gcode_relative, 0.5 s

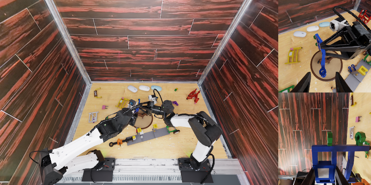R 316 43 218, 24 97 2, -1 2 -100, 35. L 250 84 253, 75 -39 -53, -47 -88 -3, 40. Camera -114 51 911, 62 0 -78, 0 -100 0

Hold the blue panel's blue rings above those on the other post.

T1 G91 G1 X0.0 Y0.0 Z0.0 A0.0 B0.0 C0.0 S20.7
T2 G91 G1 X9.4 Y-4.1 Z-6.7 A-0.3 B0.1 C-0.9 S40.2
